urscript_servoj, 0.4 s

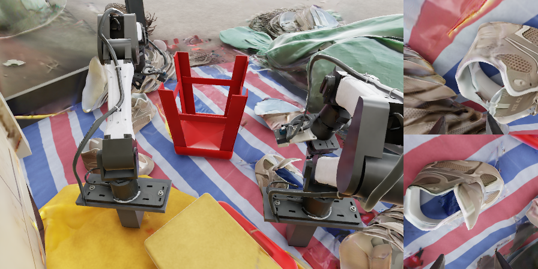R joints -9 46 28 -56 -10 -112, 155 -228 210, 29 13 -95, 92 23 32, 46. L joints 11 144 119 -49 -4 109, 541 344 148, 27 14 -95, -96 16 -25, 36. Camera -415 0 734, 75 7 -66, 10 -100 0
servoj([-0.1599, 0.8101, 0.4900, -0.9829, -0.1681, -1.9587]) # right
rq_move(126) # right
servoj([0.1854, 2.5057, 2.0795, -0.8537, -0.0784, 1.9072]) # left
rq_move(154) # left

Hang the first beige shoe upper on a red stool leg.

servoj([-0.1375, 0.8102, 0.4446, -0.9342, -0.1709, -1.9873]) # right
rq_move(130) # right
servoj([0.1706, 2.5558, 2.1236, -0.8352, -0.0935, 1.9436]) # left
rq_move(157) # left
